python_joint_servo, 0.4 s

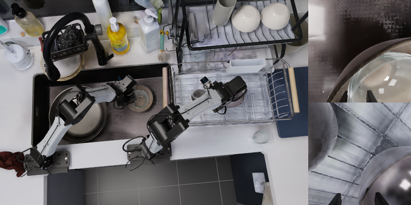R joints -62 100 75 -50 0 -92, 176 -560 291, 12 -22 -97, 48 -84 25, 41. L joints -50 147 89 -18 9 -62, 288 -156 49, 4 -28 -96, 17 -94 28, 22. Camera -105 -261 1447, 26 -1 -97, -9 -100 -2
right.servo_j([-1.077, 1.742, 1.303, -0.881, 0.001, -1.600])
right.gripper.move(0.041)
left.servo_j([-0.876, 2.564, 1.549, -0.308, 0.154, -1.078])
left.gripper.move(0.022)

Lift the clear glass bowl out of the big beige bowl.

left.servo_j([-0.872, 2.558, 1.530, -0.300, 0.151, -1.073])
left.gripper.move(0.011)
